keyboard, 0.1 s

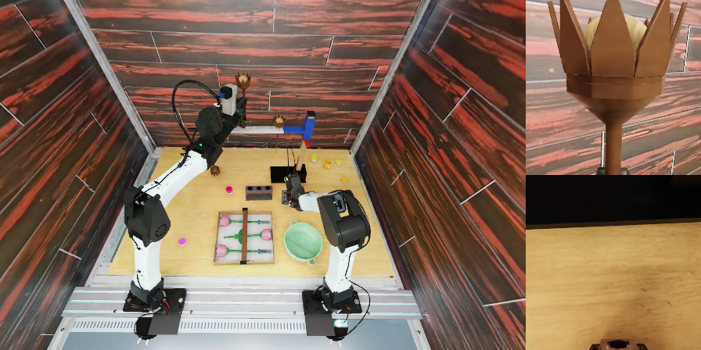R 153 843 553, 0 78 62, 100 0 -1, 20. L -59 410 669, 47 -24 85, 88 0 -48, 7. Camera 859, 2 78 63, 100 -2 0

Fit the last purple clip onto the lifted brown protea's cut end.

R> a1 r8 x20 L> s9 x7
